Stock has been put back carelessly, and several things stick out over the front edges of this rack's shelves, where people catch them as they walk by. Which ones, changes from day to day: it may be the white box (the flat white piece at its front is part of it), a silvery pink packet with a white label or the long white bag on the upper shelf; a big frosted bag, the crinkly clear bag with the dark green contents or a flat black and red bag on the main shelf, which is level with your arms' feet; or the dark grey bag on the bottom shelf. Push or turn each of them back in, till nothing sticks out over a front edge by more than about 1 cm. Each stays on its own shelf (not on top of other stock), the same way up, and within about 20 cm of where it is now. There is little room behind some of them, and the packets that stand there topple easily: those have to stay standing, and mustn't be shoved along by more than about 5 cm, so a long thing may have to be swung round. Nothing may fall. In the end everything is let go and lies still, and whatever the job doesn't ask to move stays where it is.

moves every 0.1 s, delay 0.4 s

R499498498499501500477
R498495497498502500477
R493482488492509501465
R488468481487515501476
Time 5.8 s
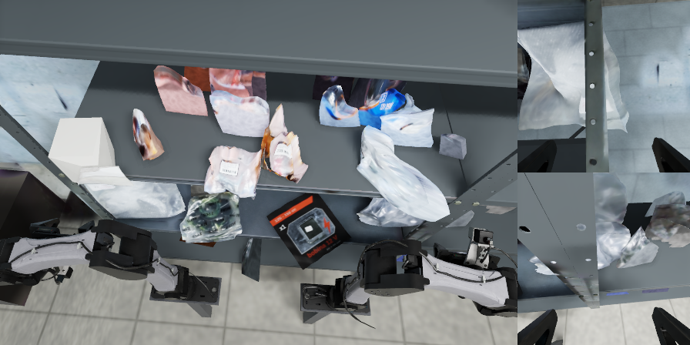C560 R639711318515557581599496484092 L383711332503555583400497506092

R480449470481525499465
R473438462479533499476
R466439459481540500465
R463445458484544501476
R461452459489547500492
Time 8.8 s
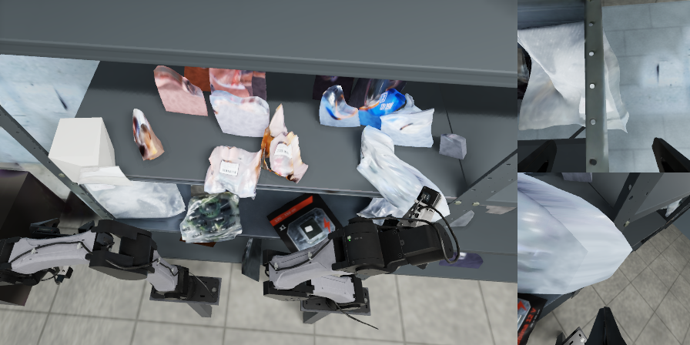C560 R595665313571555545568467434000 L383711332503555583400497506092

R503499508503495502500
R505499513504492504500
R511498518507490506500
R515498525509487508500
R519498530509485511500
R520497532510484511500
R520496533510486511500
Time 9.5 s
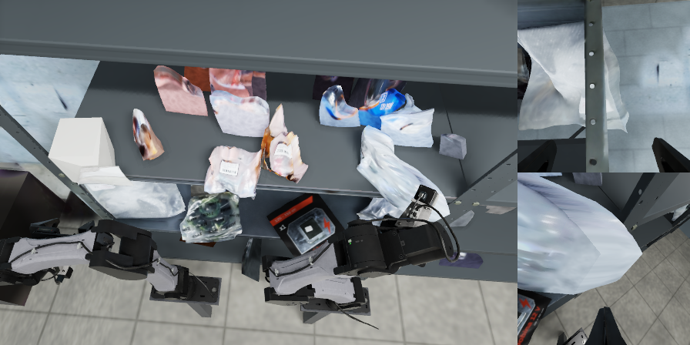C560 R594665315567555550572469438000 L383711332503555583400497506092

R518496533511488512500
R516497534511490513500
R515497534511493514500
R514498529510496513500
R513499526509498513500
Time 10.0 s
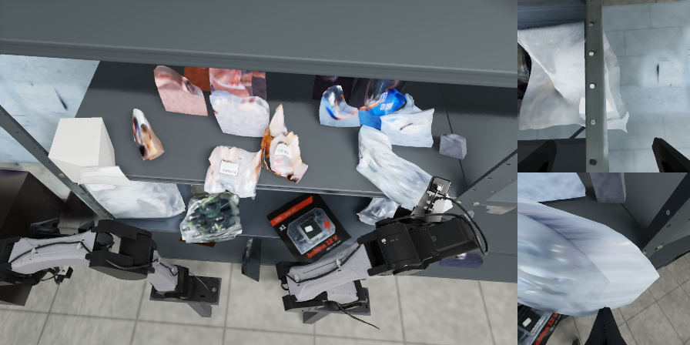C560 R599664325548556567586484452000 L383711332503555583400497506092

R511499519506499510500
R509500515505499508500
R508501511503499506500
R507501509502499505500
R507501508502499504500
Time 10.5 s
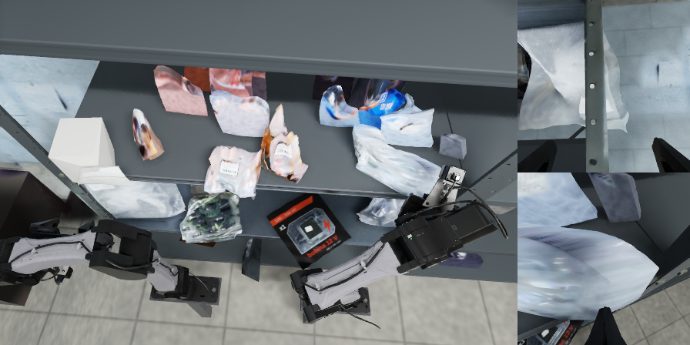C560 R602663333538554575590498456000 L383711332503555583400497506092

R507501508502499503500
R506502507501499503500
R505502504
R503503502
R502503500
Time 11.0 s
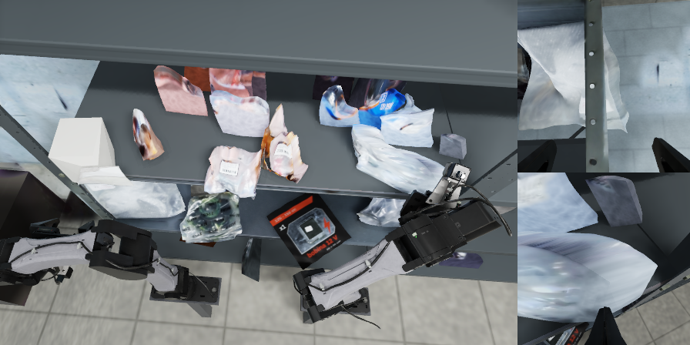C560 R603663335536553577590502457000 L383711332503555583400497506092

R501503499
R501503499
R501503499
R501503499
R501503499
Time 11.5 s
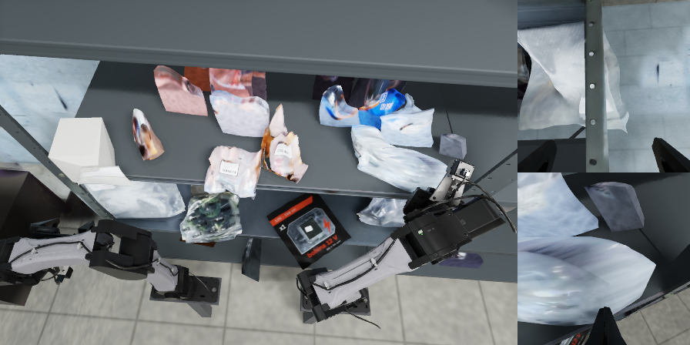C560 R604663336534552578591504458000 L383711332503555583400497506092

R501502498
R501503498
R501502499
R501502499
R500503496498501499500
R499503493497501497500
R496505482495506498500
R493507472494511498500
R492513466496521507500
R490514468500527514500
R487514472504531520520
R488514473507535523520
R490519475508537526534
R490523475508539528521
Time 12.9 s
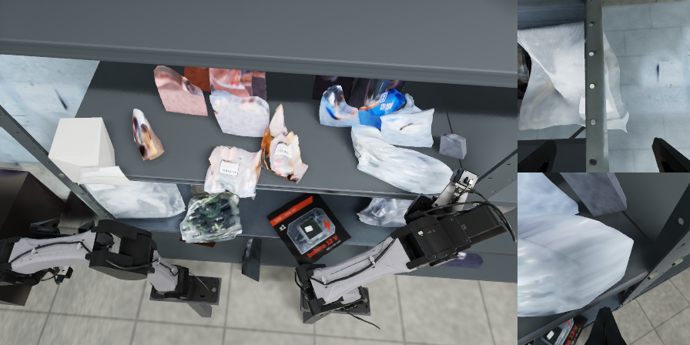C560 R606668329541560569582508444000 L383711332503555583400497506092

R485537477503537530531
R479548477499534530521
R469561481489520526531
R465568482482507521521
R464566485477491514511
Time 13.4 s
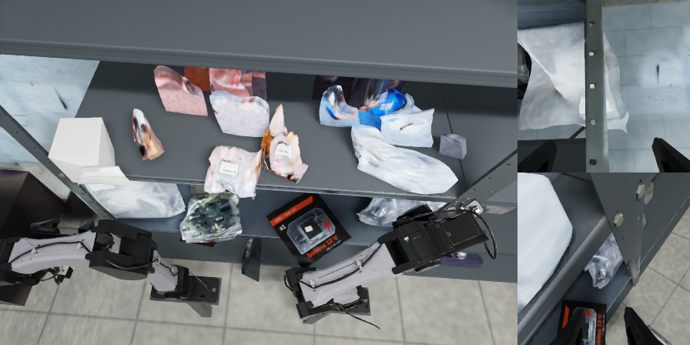C560 R603678322545571554545534417049 L383711332503555583400497506092

R467561485476482508500
R470552486478475503500
R472547487480470501500
R476541489483467499500
R478539491485463498500
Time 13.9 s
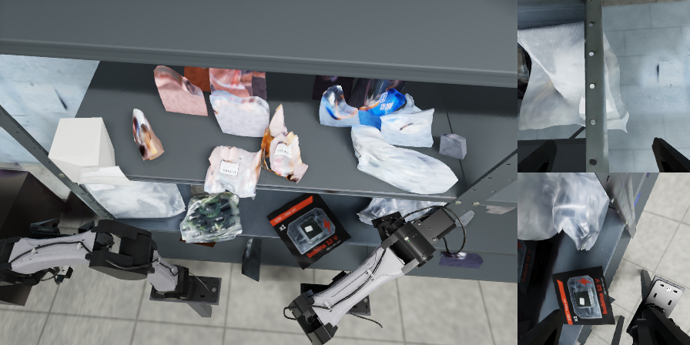C560 R590708320517593533536526410080 L383711332503555583400497506092

R481537495488461498500
R483536498490460498500
R485535502491459498500
R485536505492458499500
R485536508493458499500
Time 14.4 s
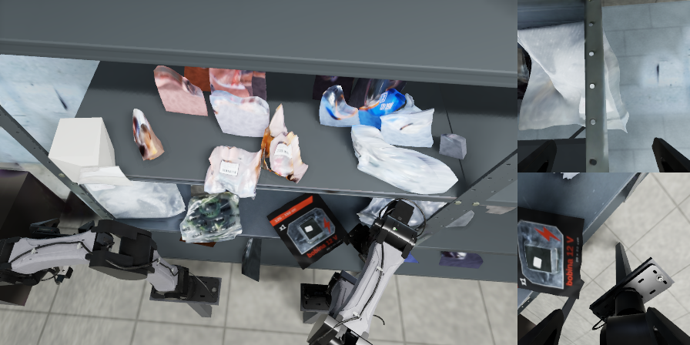C560 R578729316499600509573507432080 L383711332503555583400497506092

R486534509496458499500
R485533511498457498500
R484533512499457499500
R484531514500460499500
R484528515502463499500
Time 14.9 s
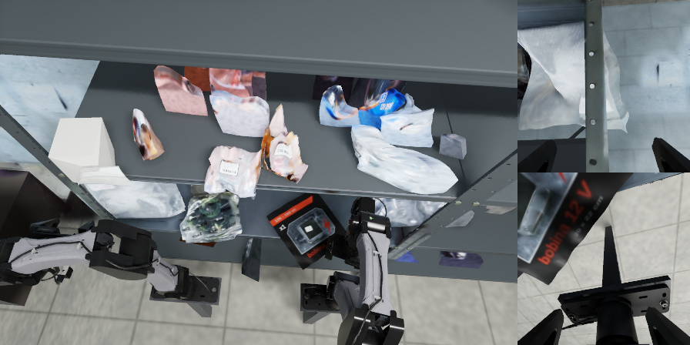C560 R569746316496599490598502480080 L383711332503555583400497506092

R487522516504470499500
R489516515505476500500
R494508513505484500500
R496503510504490500500
R499499507503494500500
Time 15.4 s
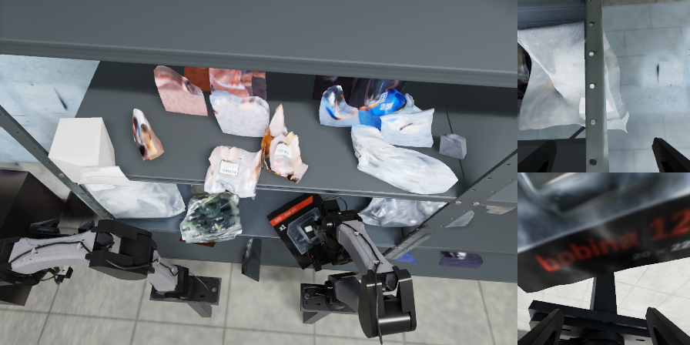C560 R563760317504598481596502528080 L383711332503555583400497506092

R500497505503497500500
R501496503
R501496502
R501496502
R501496502
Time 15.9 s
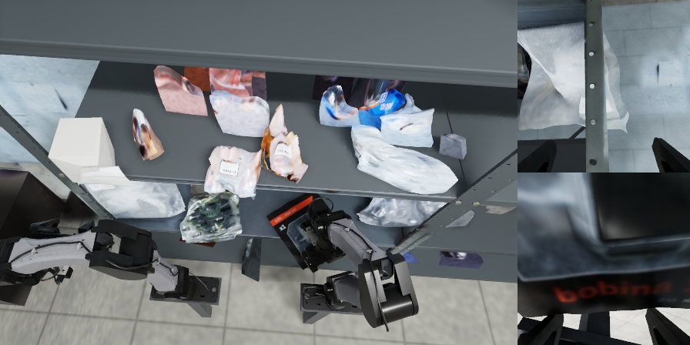C560 R560764320506599484590501544080 L383711332503555583400497506092

R501496502
R501496502
R501497501
R501498500
hold
hold
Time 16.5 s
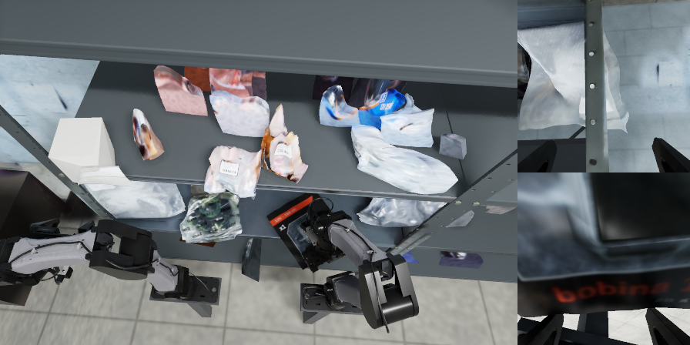C560 R560764320507599486589500545080 L383711332503555583400497506092

hold
hold
hold
hold
hold
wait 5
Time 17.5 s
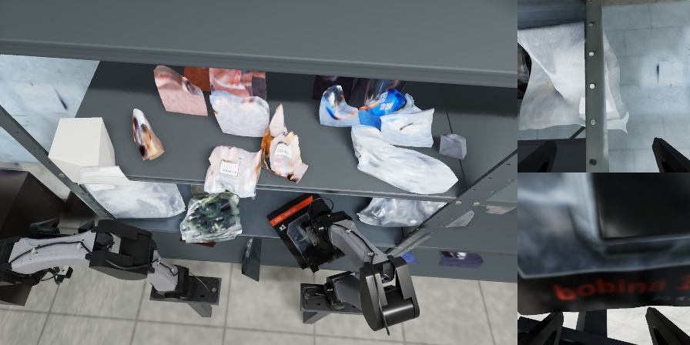C560 R560763320507599486589500546080 L383711332503555583400497506092

R498499502
R497499503
R492500506503503502500
R487501509505506503500
R479502514508510504500
R473502521512513506500
